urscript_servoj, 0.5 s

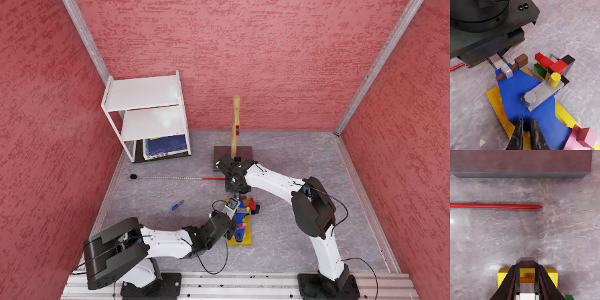R joints 46 123 98 -51 13 43, 356 2 65, 33 0 -94, 1 -100 1, 24. L joints -61 83 24 23 -21 -13, 227 24 78, 69 -49 -54, -58 -81 -1, 8. Camera -116 57 901, 63 0 -77, 1 -100 1
servoj([0.7996, 2.1524, 1.7082, -0.8853, 0.2349, 0.7524]) # right
rq_move(187) # right
servoj([-1.0643, 1.4414, 0.4255, 0.4041, -0.3707, -0.2343]) # left
rq_move(232) # left

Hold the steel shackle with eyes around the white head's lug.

servoj([0.8010, 2.1639, 1.7225, -0.8931, 0.2316, 0.7530]) # right
rq_move(217) # right
servoj([-1.0665, 1.4570, 0.4238, 0.4047, -0.3732, -0.2316]) # left
rq_move(233) # left
